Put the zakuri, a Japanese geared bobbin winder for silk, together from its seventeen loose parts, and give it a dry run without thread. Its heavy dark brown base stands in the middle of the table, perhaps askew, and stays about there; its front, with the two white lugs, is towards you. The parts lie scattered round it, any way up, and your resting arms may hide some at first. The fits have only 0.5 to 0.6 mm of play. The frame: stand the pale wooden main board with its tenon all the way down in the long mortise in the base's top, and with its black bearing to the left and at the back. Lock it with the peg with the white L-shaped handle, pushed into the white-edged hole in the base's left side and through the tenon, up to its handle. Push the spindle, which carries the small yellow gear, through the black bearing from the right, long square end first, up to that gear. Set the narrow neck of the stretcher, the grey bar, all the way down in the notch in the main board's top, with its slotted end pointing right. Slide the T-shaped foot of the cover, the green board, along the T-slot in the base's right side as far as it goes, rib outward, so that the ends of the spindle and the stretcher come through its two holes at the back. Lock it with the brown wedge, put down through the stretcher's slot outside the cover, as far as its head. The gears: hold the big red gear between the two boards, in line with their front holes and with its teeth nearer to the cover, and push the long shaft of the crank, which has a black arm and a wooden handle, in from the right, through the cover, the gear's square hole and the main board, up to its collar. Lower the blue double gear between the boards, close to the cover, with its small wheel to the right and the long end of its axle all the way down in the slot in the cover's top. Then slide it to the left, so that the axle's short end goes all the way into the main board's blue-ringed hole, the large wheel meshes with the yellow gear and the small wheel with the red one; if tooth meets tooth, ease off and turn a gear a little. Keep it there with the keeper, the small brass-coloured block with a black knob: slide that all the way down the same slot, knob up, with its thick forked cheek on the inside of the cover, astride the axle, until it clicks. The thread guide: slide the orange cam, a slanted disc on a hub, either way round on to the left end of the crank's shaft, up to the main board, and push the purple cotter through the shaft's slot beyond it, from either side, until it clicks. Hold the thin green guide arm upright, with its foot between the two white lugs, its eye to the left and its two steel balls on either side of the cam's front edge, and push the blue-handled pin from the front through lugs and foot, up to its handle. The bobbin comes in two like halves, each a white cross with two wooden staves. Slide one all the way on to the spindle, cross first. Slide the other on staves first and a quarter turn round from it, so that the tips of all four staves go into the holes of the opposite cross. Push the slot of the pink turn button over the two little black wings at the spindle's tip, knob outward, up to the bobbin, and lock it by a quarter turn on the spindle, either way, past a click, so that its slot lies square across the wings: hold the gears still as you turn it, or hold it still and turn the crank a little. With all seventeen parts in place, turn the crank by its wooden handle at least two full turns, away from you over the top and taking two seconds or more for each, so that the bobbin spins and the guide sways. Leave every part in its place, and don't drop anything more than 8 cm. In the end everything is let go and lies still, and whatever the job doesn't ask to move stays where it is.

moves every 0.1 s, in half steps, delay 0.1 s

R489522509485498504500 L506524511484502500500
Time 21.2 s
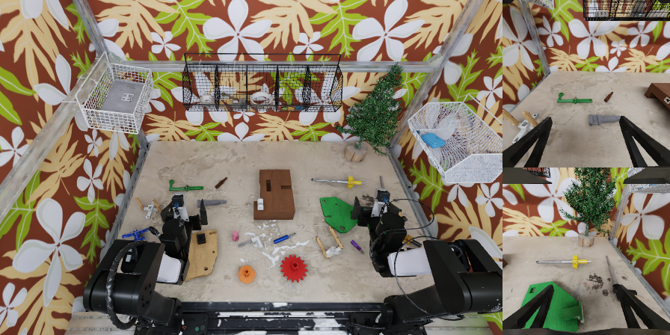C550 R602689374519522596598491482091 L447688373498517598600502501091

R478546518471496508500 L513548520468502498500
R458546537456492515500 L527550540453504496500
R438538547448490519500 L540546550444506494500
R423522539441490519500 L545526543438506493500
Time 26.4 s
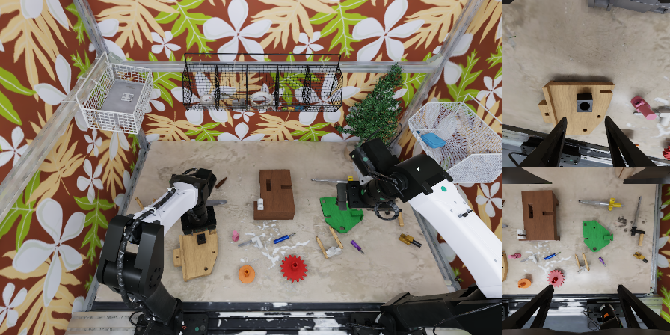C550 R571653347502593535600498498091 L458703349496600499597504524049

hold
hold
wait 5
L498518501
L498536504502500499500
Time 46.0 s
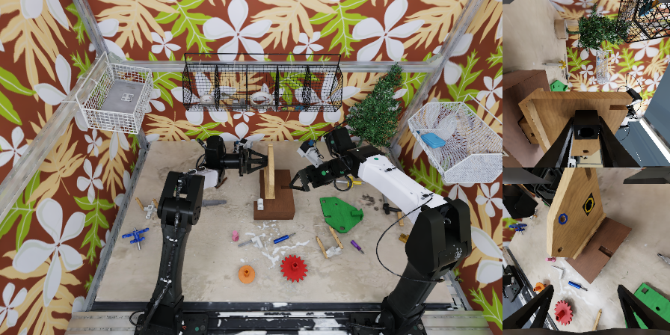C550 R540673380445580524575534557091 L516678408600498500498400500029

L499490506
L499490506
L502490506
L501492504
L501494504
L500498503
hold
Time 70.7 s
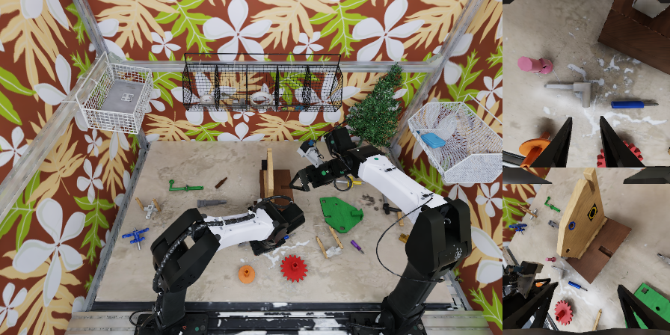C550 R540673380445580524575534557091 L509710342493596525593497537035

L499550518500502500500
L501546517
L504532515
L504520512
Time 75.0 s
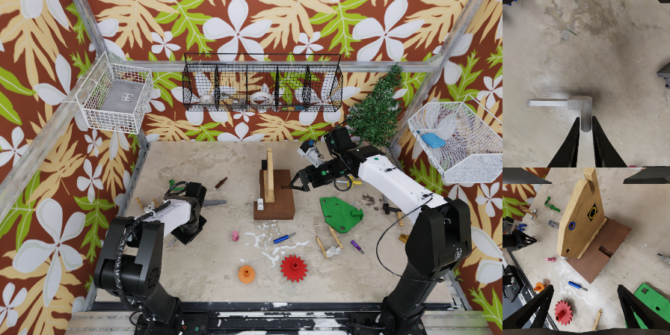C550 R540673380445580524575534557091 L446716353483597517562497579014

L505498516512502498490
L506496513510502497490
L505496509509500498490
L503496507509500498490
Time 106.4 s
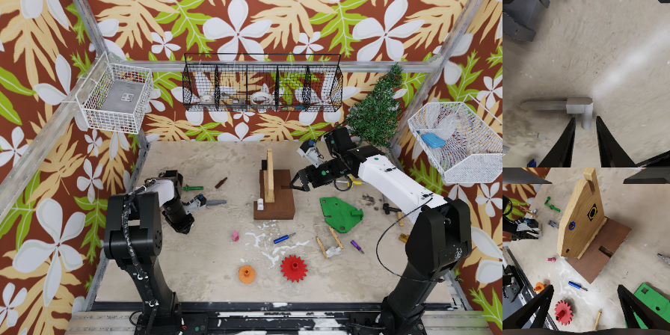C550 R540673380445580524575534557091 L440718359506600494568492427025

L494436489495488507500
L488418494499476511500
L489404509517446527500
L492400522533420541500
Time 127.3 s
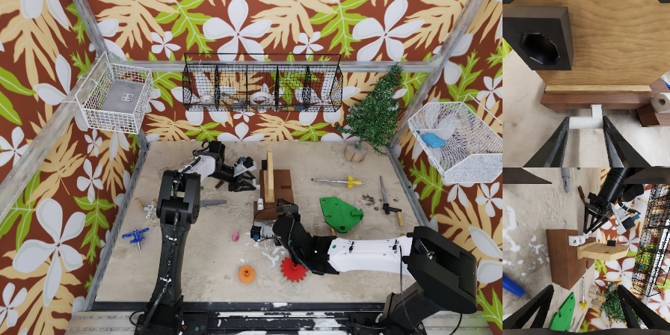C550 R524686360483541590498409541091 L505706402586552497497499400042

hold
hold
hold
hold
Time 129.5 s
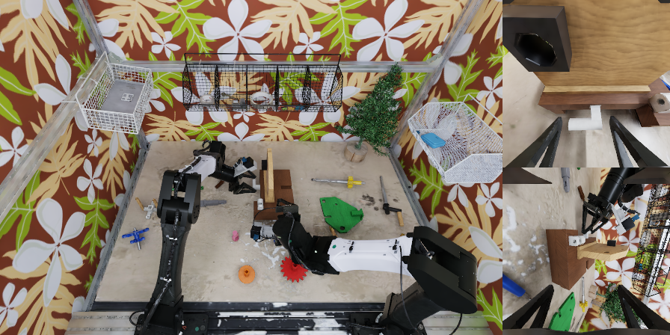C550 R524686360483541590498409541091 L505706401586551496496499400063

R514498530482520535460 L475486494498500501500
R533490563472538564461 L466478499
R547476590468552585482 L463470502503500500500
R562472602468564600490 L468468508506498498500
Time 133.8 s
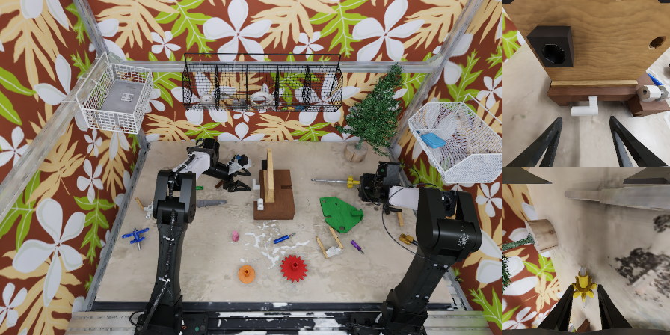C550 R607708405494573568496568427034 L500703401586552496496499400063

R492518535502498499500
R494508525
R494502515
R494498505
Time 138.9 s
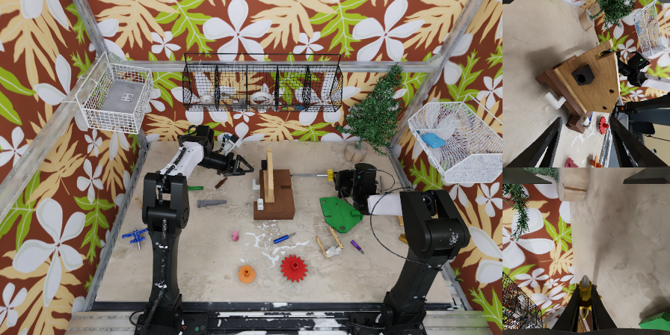C550 R582699410481550585506587451014 L499680397589545500542418460063

R382378510551482518490 L494436492446468490500
R380380514545476520490 L495458497468482492500
R382384513540472521490 L496472501482490494500
R393390514537470524490 L497484503492494496500
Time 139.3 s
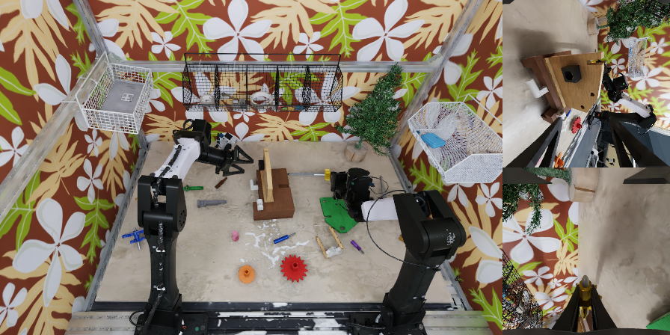C550 R578697409487543589507590457014 L499672396590543502543410490063

R399394512536470525490 L495486504
R402396512533468525490 L497486505
R402396512533468525490 L495486504
R402396512533468525490 L497486503
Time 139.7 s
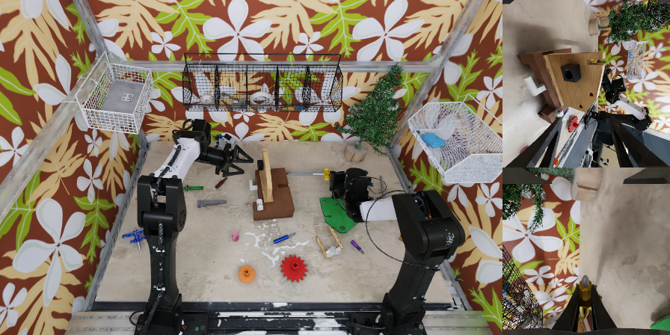C550 R577696409488542590507591458014 L499672396590543502543410495063

R402396512533468525490 L497486503
R402396512533468525490 L500488503
R402396512533468525490 L501490502
R402396512533468525490 L501496502
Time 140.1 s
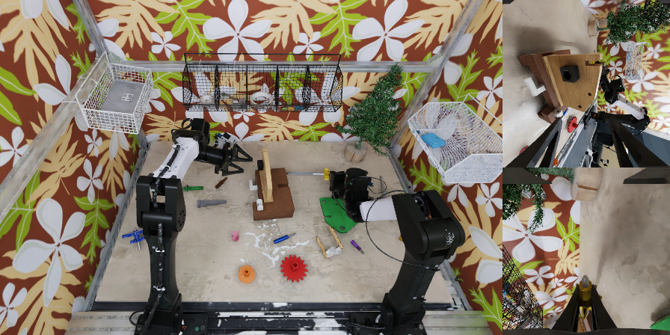C550 R577696409488542590507591458014 L498670396591542503542409494063

R402396512533468525490
R402396512533468525490
R402396512533468525490
R402396512533468525490
R402396512533468525490
R402396512533468525490
R402396512533468525490
R394390511533464528490
R384386512531460529490
R375378511531456529490
R366368513531454532490
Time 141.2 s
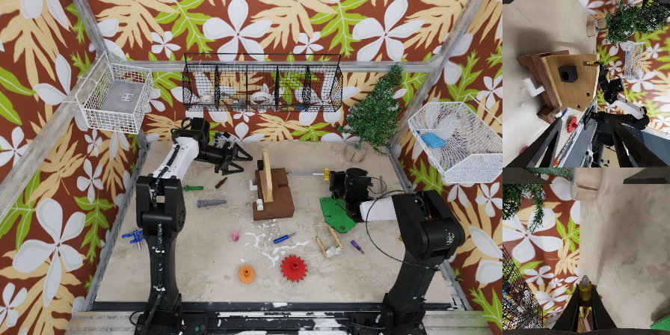C550 R577696409488542590507591458014 L498670396591542503542409493063

R361360512532450533490
R355354511533448535490
R353350508533446535490
R349344506534442536490
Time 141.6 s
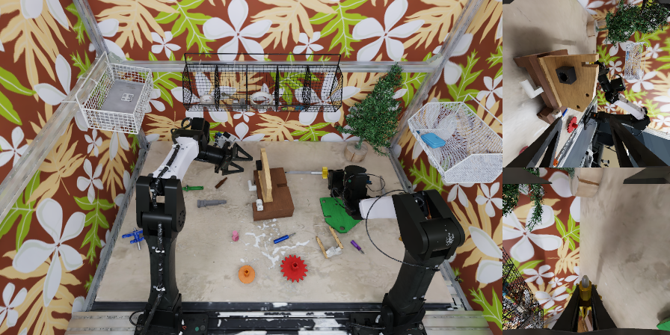C550 R575695410485543589506590457014 L498670396591542503542409493063

R352342504534444536490
R418364510527468527490
R459386515522482521490
R459386515522482521490
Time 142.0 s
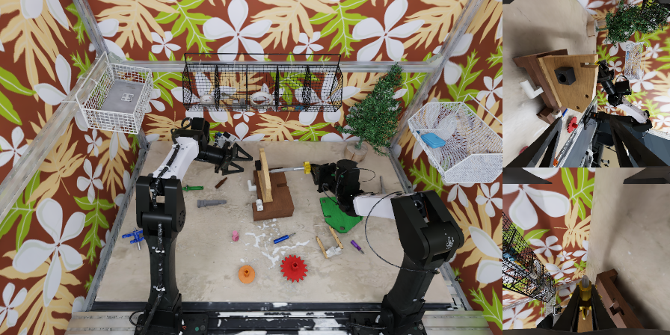C550 R556686409460536584505593463014 L498670396591542503542409493063

R459382515523484520490
R453374515526482523490
R449374513528484521490
R446372513530484522490
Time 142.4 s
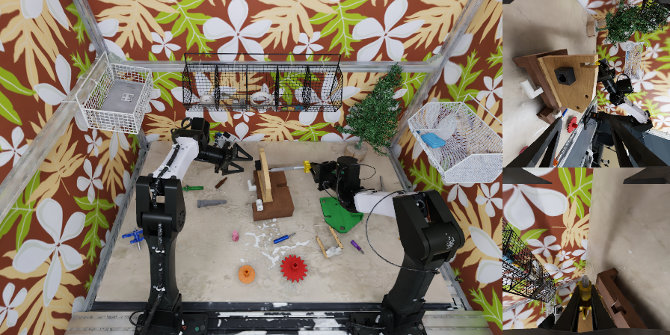C550 R556685410459539582506591460014 L498670396591542503542409493063

R448374511530484522490
R448374509533484522490
R448374509533484522490
R448374509533484522490
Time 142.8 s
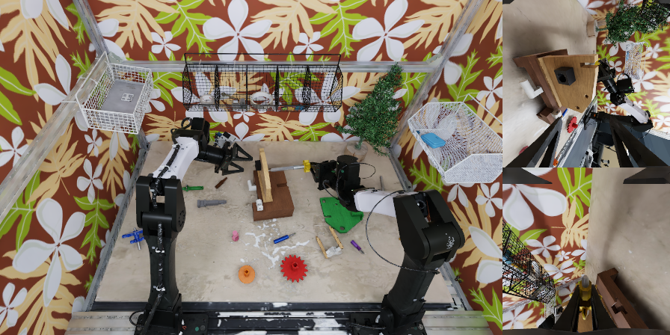C550 R556685410459540582506591459014 L498670396591542503542409493063

R448374509533484522490
R448374509533484522490
R448376509533486522490
R449376507533486522490
R451376509533486522490
R449376507533486522490
R449376507533486522490
R449378507533486522490
R449378507533486522490
R454376516532486521490
R459372523532488518490
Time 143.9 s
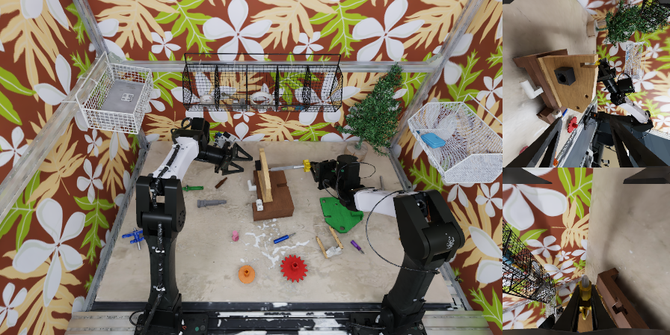C550 R556685411459540582506591459014 L498670396591542503542409493063

R463368530531490516490
R468370534531490516490
R473380530530492515490
R477394526527492514490
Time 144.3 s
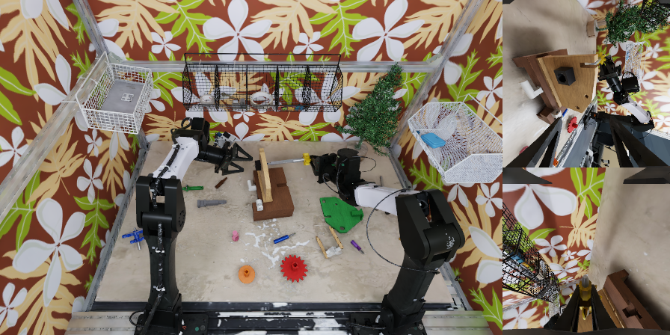C550 R555678414458536583505593463014 L498670396591542503542409493063

R475410517523492512490
R472418513521492514490
R469424507520492512490
R465426505520492512490
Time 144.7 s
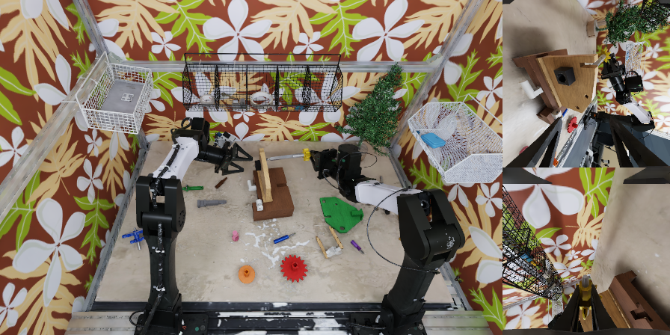C550 R555675416457534584505593464014 L498670396591542503542409493063

R467426506520492512490
R467428506520492512490
R467426506520492512490
R468428505521492514490
R468428505521492514490
R467426506521492514490
R468428505520492512490
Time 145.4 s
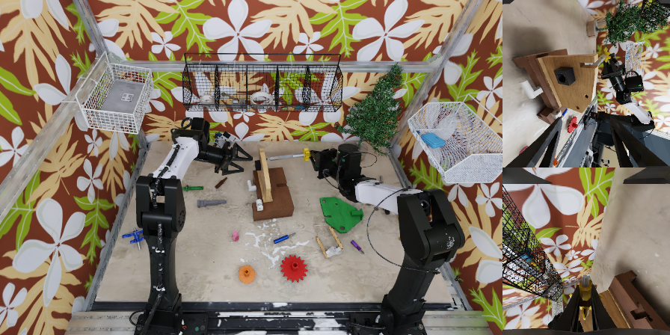C550 R555675416457534584505593464014 L498670396591542503542409493063

R470432504520492512490
R470438501519492511490
R470440501519492511490
R470440501519492511490
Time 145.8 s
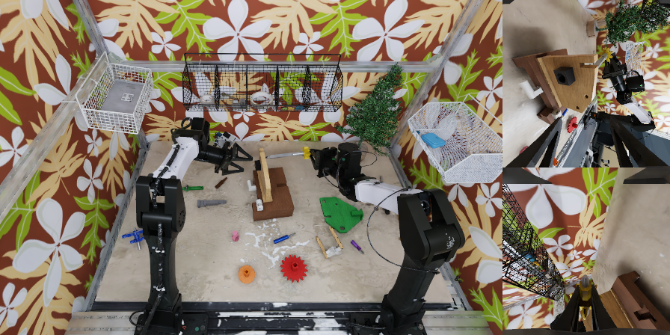C550 R555674417458533584504594465014 L498670396591542503542409493063

R470440501519492511490
R470440501519492511490
R470440501519492511490
R470440501519492511490
R470440501519492511490
R471446503520494509490
R471450503520494509490
R471456503521494506490
R473464501521496506490
R473472501519496505490
R474482500517496505490
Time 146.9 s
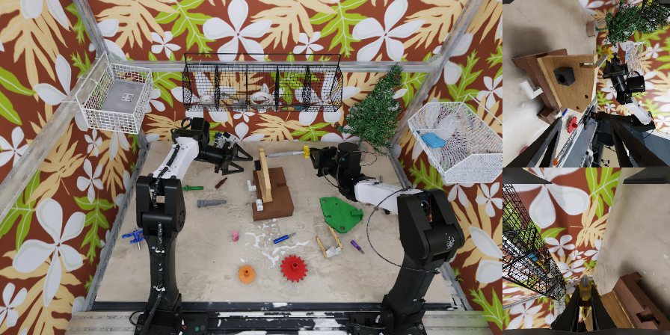C550 R554672417458531585504595468014 L498670396591542503542409493063

R476494499514496504490
R476504499513496503490
R478512498510496502490
R478518498510496502490
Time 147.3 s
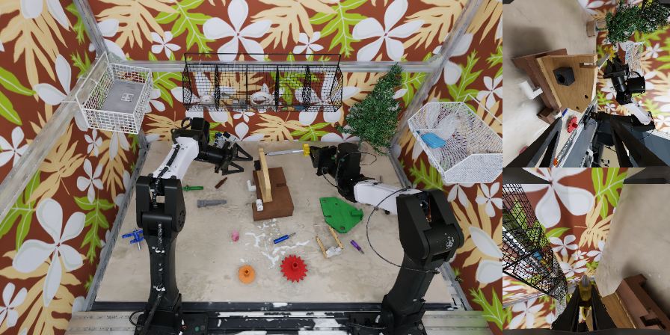C550 R554671418459528587504596471014 L498670396591542503542409493063

R480522498508496501490
R483524498
R482524497
R483524495
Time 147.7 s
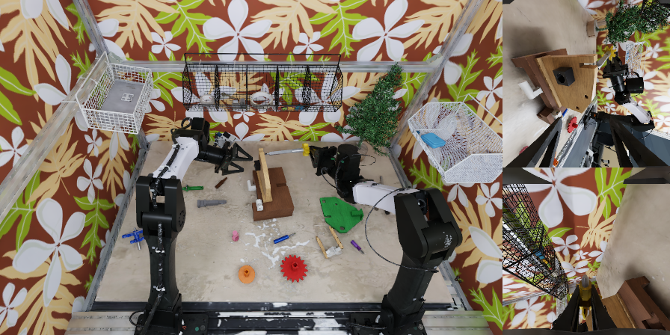C550 R554671418459525588503596474014 L498670396591542503542409493063

R483524495
R482524494
R482524494
R482524494
R483524495
R482524494
R487524497499496498490
R494524502497494497490
R494524502497494497490
R493524501497494497490
R483524498497494497490
R475524497497494497490
R475524497497494497490
R476524496497494497490
R476522496497494497490
R476524496497494497490
R476524496497494497490
R476524496497494497490
R476522496497494497490
R476524496497494497490
R486526498497494497490
R497528500496494495490
R499542498492494493490
R497554497491494492490
R499566496487496490490
R501578494484496487490
R501588494480496485490
R502598493479496484490
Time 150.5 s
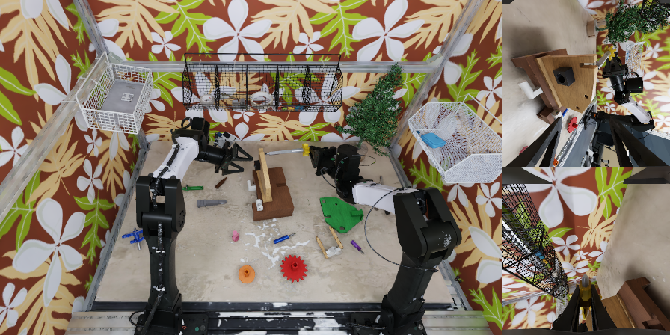C550 R554671418459525588503597474014 L498670396591542503542409493063

R502596493479496484490
R502592490480496485490
R493584488482496484490
R483580485483496485490
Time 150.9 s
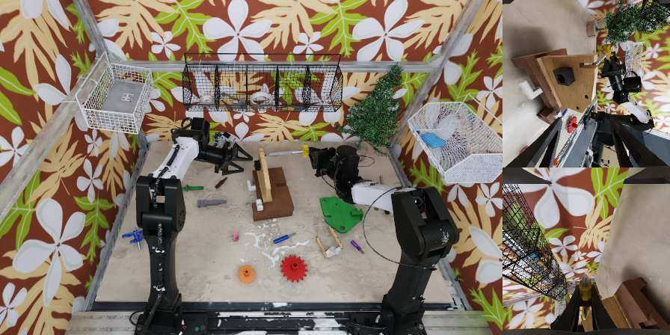C550 R554673419459526587503596473014 L498670396591542503542409493063

R485580484483496485490
R486580486483496485490
R486580486483494485490
R486580486483494485490
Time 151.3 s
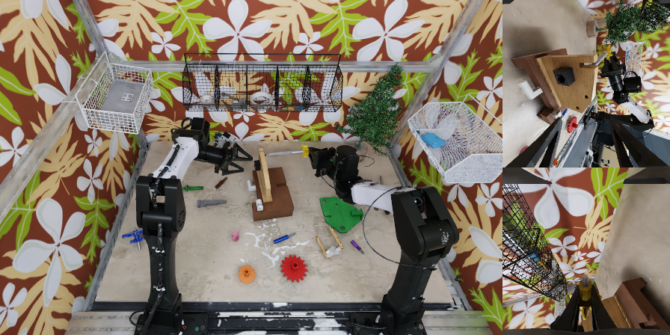C550 R554673419459526587503596473014 L498670396591542503542409493063

R486580486483494485490
R486580486483494485490
R486580486483494485490
R486580486483494485490
R488558489488496489490
R488534492492496493490
R489516493497498497490
R490500498502498499490
R497500497
R504500499
R516502500
R527502501
R535500502
R543500506
R542502505
R538502506502506496490
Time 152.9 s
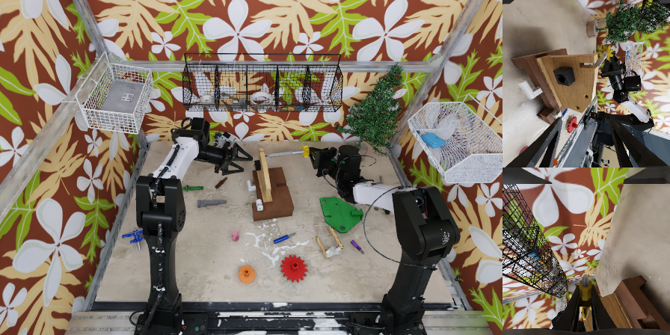C550 R554673418455526586503596473014 L498670396591542503542409493063

R535502505502508496490
R535502505502508496490
R536502507502508496490
R536502507502508496490
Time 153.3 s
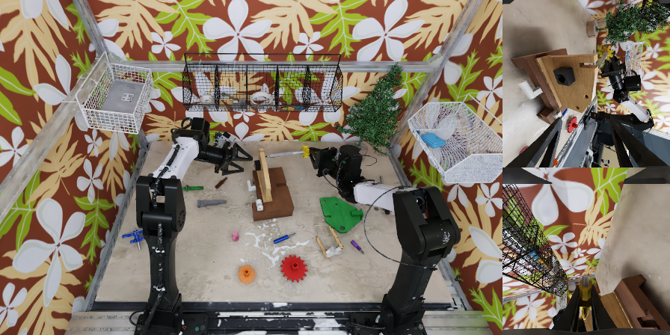C550 R554673418454526585503596473014 L498670396591542503542409493063

R532502505502508496490
R522502502502508496490
R513502500502506496490
R509504498
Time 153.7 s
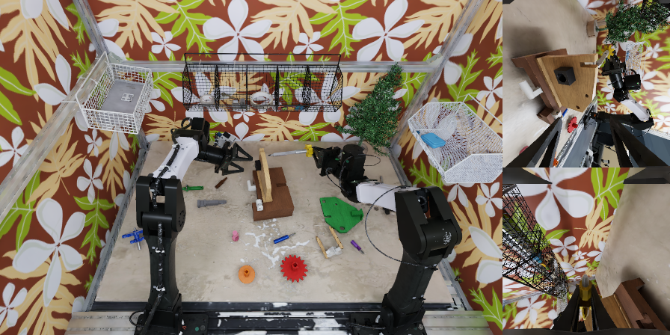C550 R557673419456525586503596473014 L498670396591542503542409493063

R507504499
R504502499
hold
hold
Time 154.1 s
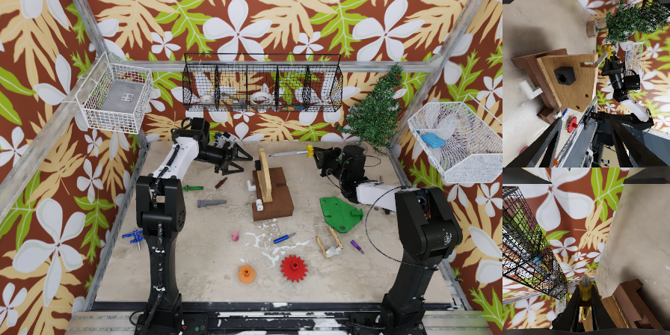C550 R558673419457526587504596473014 L498670396591542503542409493063

hold
hold
hold
R507530497483498495490 L503504516505494496500
R517558492470498491490 L502506532508486494500
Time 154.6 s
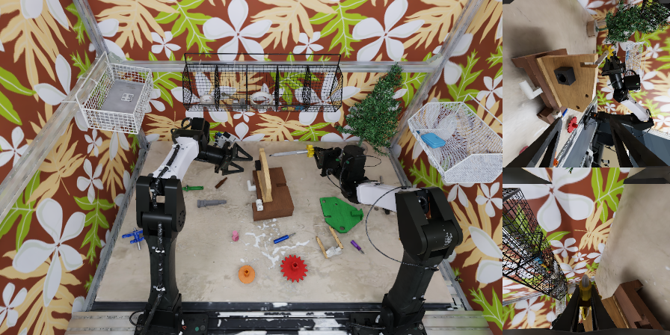C550 R558673419458526587504596473014 L498670396591542503542409493063

R522566492463502489490 L502518537508478488500
R522560498461506490490 L500514538512472483500
R493534498472502494490 L497496528515468477500
R469520497482498497490 L495470522523466474500
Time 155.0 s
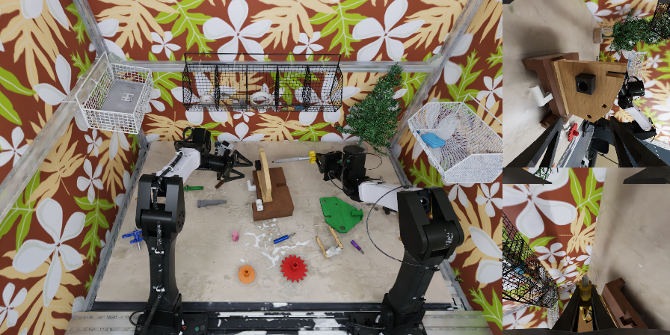C550 R562681418461540583507591460014 L499681398592539510539408503063

R465518495487496497490 L491448508526466469500
R464514493492496499490 L489438496526468466500
R474508500493498501490 L485440478525472467500
R487506503 L484440467521476468500
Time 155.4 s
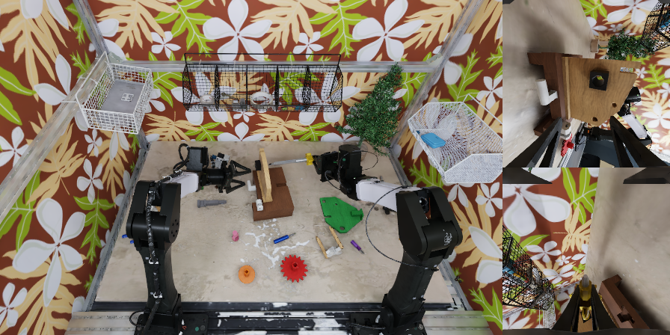C550 R558682416461544581509589456014 L498686394593528523527404508063

R494504505 L484444467518482475500
R494504505 L486446473518486481500
R492504506 L490444490520490487500
R492504506 L492446499519492492500
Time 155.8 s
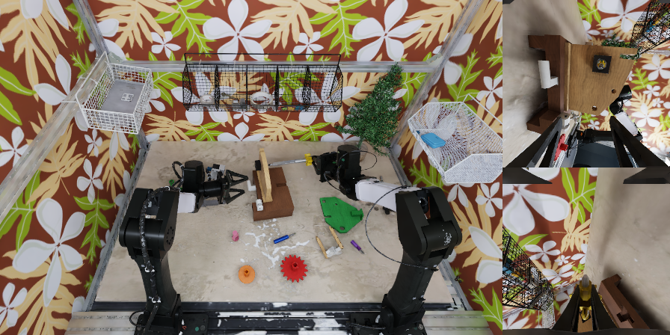C550 R558682416461544581509589456014 L496686387593519531516402511063

R494504505 L492450506519494495500
R494512502 L494454505516494497500
R494516499 L493460503513494497500
R497516500 L493462503513494497500
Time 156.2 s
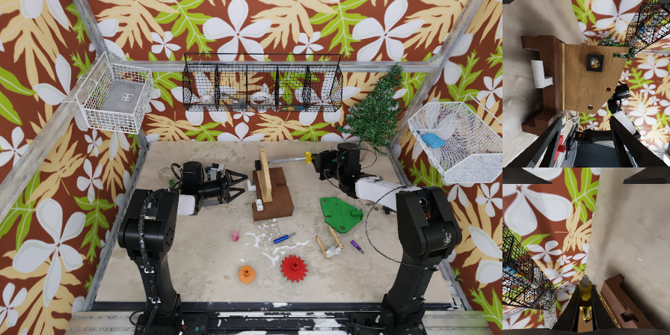C550 R557681417461544581509589455014 L496684387593516532514401509063

R498514501 L494468502512496498500
R500512500 L495482504507496499500
R500506500 L497496503
L498504501
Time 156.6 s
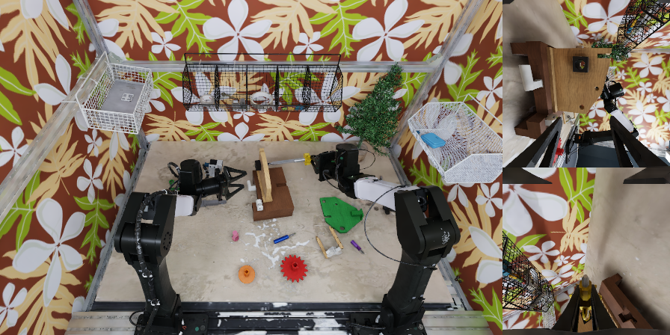C550 R557683417461546580509588454014 L496679388593513535513401503063

L499506498
L500504500
L500504500
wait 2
R494500499
R490502500
R486502498
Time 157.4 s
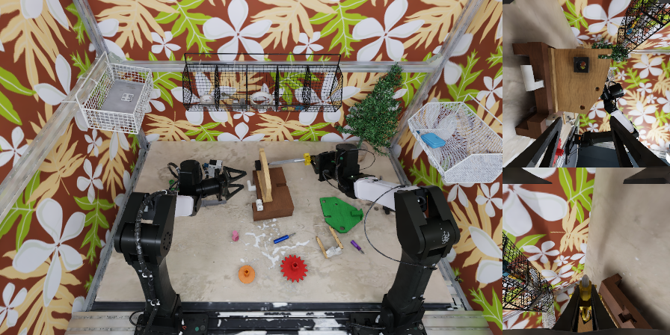C550 R557683417461546580509588454014 L496679388593513535513401503063

R484502500501498502490
R490500500
R497498503
R500498503
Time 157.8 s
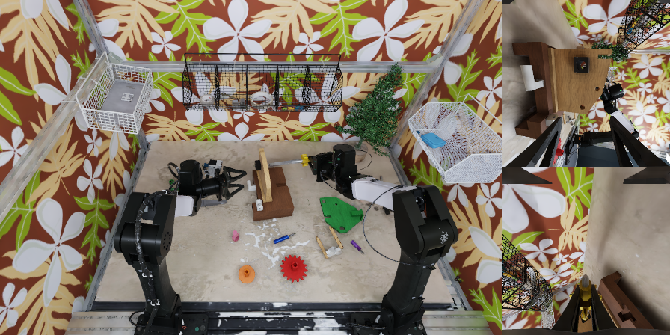C550 R555683416460546579509588453014 L496679388593513535513401503063

R500496503
R500496503
hold
hold
hold
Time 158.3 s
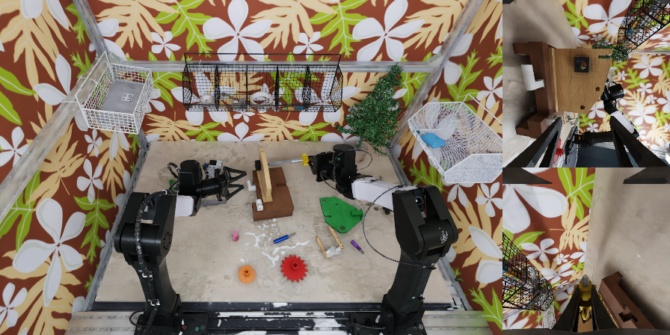C550 R555683417460545580509588454014 L496679388593513535513401504063

hold
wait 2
R500504500
R500506503
R500506503
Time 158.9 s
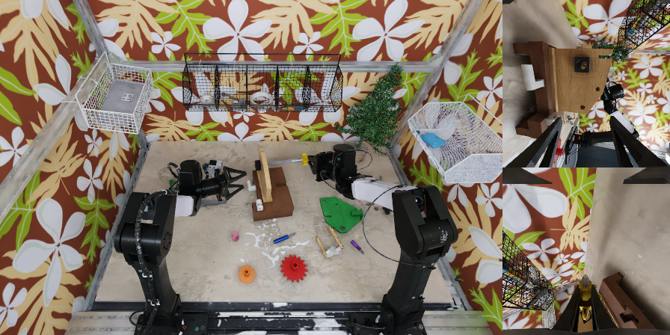C550 R555683417460545580509589454014 L496679388593514535513401504063

R500504503
hold
R501496502
R500496500
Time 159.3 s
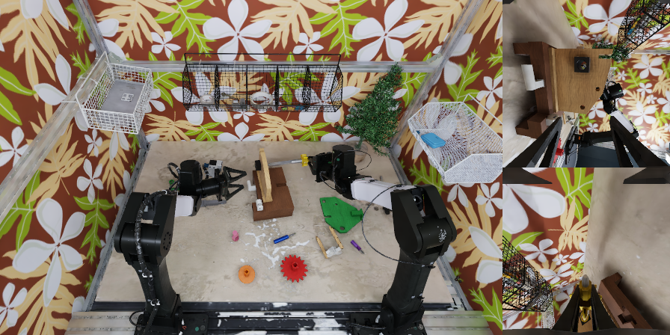C550 R555684417460545580509588454014 L496679388593513535513401504063

R500496500
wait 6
R501494502
R501492502
R501492502
R501492502
R503492500
R504492502
R501492502
R500494500
hold
hold
hold
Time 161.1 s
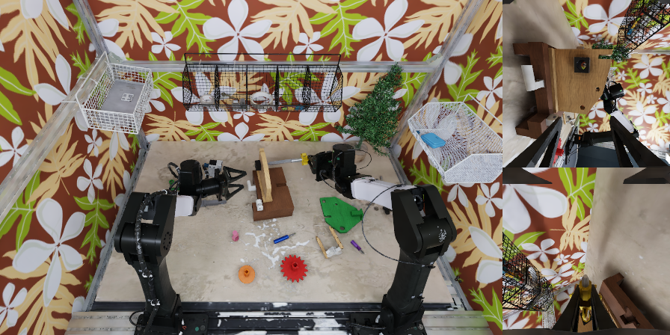C550 R554683417460545580508589454014 L496679388593513535513401504063

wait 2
R502496499
R500496500
R497496497
R495494497
R493494495
R491494495498500501490
R487492493
R480492491
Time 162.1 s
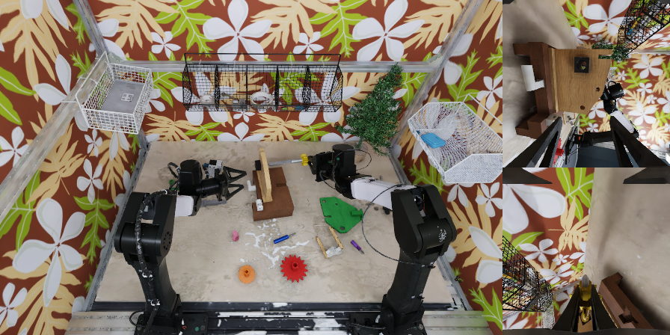C550 R554684417460546579509588453014 L496679388593513535513401504063

R477488493500498503490
R477490493
R478488495
R478490495501498502490
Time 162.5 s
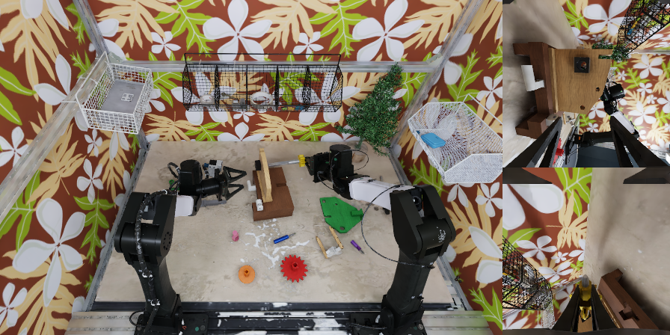C550 R552684416459546578509588453014 L496679388593513535513401504063

R482490497
R481490495
R479490496
R473490496
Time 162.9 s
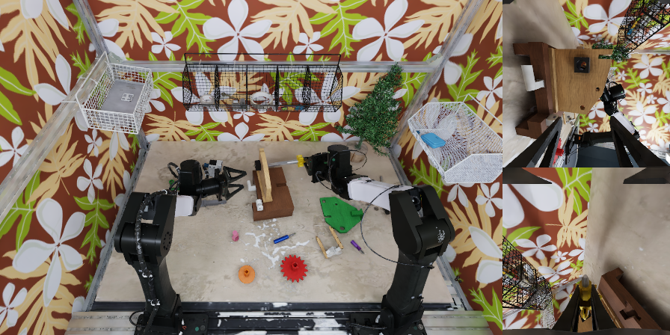C550 R550684416459546578509588453014 L496679388593513535513401504063

R471490495
R468492492
R469494494
R467496491
